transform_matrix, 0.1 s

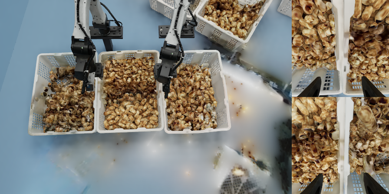R 321 -239 260, 15 2 -99, 3 -100 -2, 66. L 310 117 245, 0 -3 -100, 1 -100 3, 66. Camera 760 9 1292, -31 1 -95, 2 100 1
right matrix: 0.988 0.034 0.150 0.321 0.030 -0.999 0.024 -0.239 0.151 -0.019 -0.988 0.260; gripper: 0.066
left matrix: 1.000 0.015 0.002 0.310 0.015 -0.999 -0.028 0.117 0.001 0.028 -1.000 0.245; gripper: 0.066

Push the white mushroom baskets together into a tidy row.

right matrix: 0.992 0.035 0.124 0.313 0.033 -0.999 0.022 -0.238 0.125 -0.018 -0.992 0.272; gripper: 0.067
left matrix: 1.000 0.015 -0.007 0.301 0.015 -0.999 -0.028 0.119 -0.007 0.028 -1.000 0.269
